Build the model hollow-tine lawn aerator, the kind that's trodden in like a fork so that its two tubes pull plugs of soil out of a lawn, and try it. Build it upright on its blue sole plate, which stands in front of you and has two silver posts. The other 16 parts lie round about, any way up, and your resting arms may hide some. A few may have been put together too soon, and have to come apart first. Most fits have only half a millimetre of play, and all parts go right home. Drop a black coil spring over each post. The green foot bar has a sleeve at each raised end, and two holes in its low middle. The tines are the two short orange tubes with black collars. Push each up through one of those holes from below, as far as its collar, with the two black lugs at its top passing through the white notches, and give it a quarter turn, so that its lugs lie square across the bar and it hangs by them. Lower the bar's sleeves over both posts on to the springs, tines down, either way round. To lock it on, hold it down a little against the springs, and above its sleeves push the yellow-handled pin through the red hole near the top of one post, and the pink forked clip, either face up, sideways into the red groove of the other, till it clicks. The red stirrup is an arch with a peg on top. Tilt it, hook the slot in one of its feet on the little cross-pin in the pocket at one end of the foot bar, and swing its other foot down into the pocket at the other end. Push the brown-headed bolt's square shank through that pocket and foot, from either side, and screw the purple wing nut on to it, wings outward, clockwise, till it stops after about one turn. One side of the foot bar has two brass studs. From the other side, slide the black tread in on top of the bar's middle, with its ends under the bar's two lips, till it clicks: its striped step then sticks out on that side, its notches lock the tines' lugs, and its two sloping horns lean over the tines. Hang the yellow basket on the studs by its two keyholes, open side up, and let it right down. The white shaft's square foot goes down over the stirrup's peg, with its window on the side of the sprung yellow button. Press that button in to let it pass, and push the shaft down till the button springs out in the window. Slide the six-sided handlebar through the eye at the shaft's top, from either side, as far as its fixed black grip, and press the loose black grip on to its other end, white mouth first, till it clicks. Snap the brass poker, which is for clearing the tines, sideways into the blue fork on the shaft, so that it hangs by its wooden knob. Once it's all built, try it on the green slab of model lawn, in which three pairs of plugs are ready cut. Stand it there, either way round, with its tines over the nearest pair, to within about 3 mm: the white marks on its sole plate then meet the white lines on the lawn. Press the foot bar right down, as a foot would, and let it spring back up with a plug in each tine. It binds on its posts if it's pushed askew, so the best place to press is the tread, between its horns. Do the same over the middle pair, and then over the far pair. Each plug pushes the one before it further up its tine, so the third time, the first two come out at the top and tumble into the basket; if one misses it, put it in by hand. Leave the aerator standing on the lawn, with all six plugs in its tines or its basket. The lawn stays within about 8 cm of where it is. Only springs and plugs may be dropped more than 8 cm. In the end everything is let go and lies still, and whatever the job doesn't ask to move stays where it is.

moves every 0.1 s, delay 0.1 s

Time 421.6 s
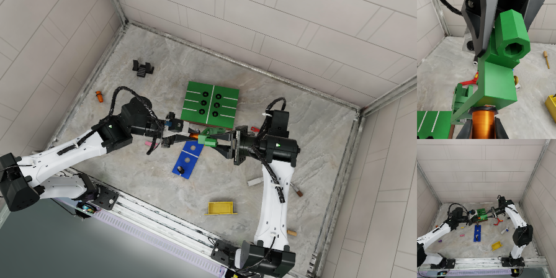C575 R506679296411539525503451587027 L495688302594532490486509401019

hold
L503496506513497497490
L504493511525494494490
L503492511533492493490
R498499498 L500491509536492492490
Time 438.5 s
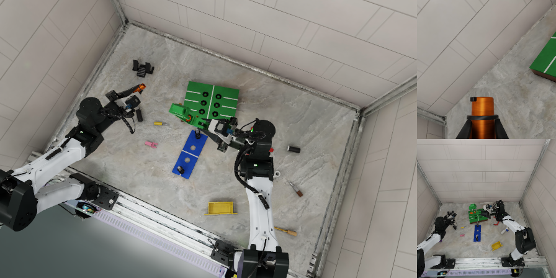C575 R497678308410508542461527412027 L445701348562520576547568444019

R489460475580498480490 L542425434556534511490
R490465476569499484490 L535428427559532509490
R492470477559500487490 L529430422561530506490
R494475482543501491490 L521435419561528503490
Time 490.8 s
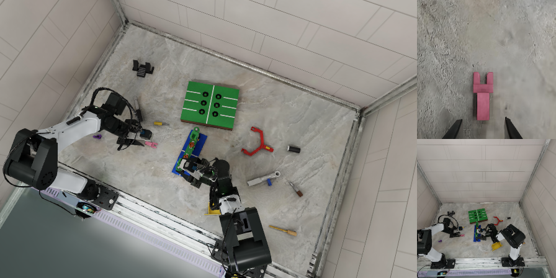C575 R476733287412528539459501409047 L439747313552584484474498404036

L493490503503501503500
L496491501503501501500
L497491502
L498491502
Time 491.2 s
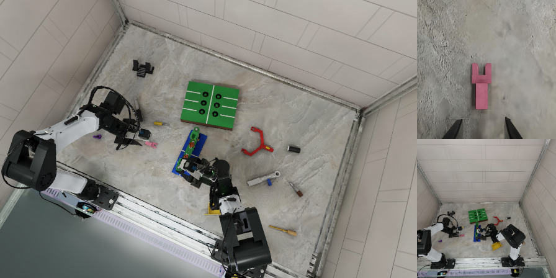C575 R476733287412528539459501409047 L437747313549586484473498404036

L498491503
L499492502
L499496502
hold
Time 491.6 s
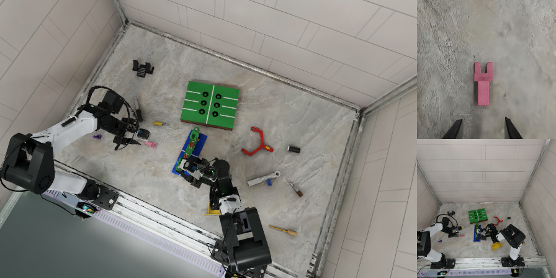C575 R476733287412528539459501409047 L437745314549586486473500404036

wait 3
L507506504501498500500
L513511508503497499500
L515518503502498499500
L514525496499499500500
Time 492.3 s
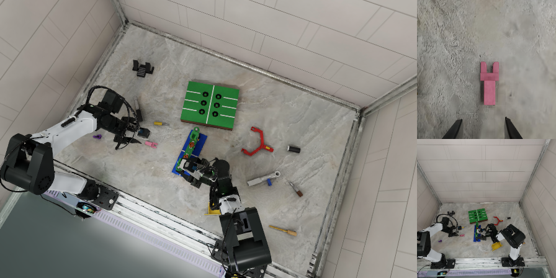C575 R476733287412528539459501409047 L439745316550586491474504404036

L511527491497499501500
L508523492497499501500
L507519493
L506518492498500501500
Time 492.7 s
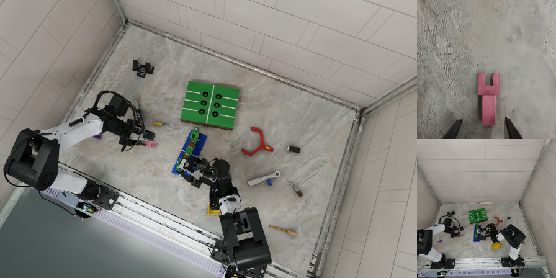C575 R476733287412528539459501409047 L441750314549586489474502403036

L504516492497500501500
L502513493497500501500
L501511494497499501500
L501510494
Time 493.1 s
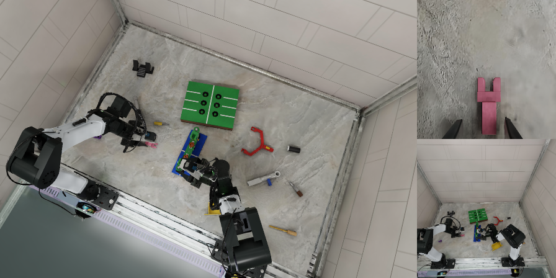C575 R476733287412528539459501409047 L442752314549586488474502404036

L501510493497499501500
L500510493497500501500
L500508493
L501504496
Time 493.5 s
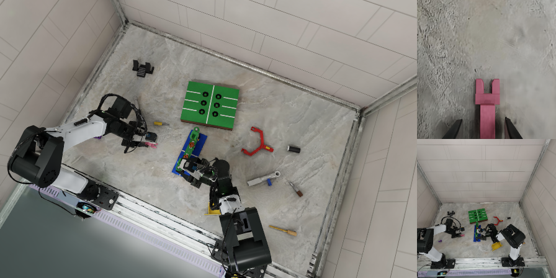C575 R476733287412528539459501409047 L442753313549586487474501403036

L501501498
hold
hold
hold
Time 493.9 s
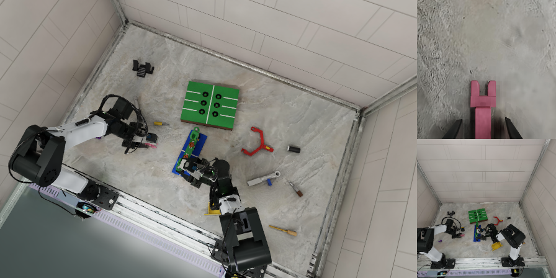C575 R476733287412528539459501409047 L442754313549586487474500403036

L500501499500500500463
L500501500500500500463
L500500500500500500484
L500500499500500500488
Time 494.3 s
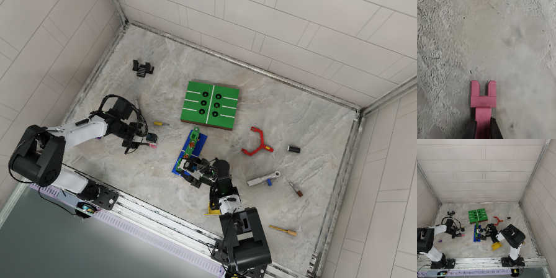C575 R476733287412528539459501409047 L442754313549586487474500403012

L499500499500500500488
L500500499500500500488
L499500499
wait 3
L497492494497500502490
L494484489494500503490
L495473490495502503490
L499462496498504502490
L514456514501509500490
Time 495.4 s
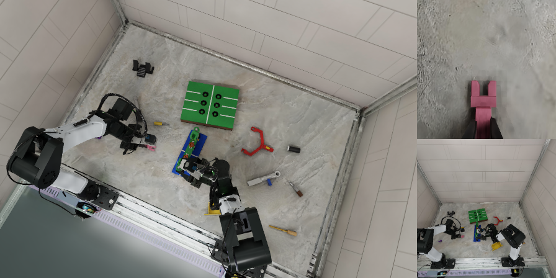C575 R476733287412528539459501409047 L441750310546587482474494404012

L525457524501514500490
L534462529499518500490
L536470527497520501490
L536475521496520502490
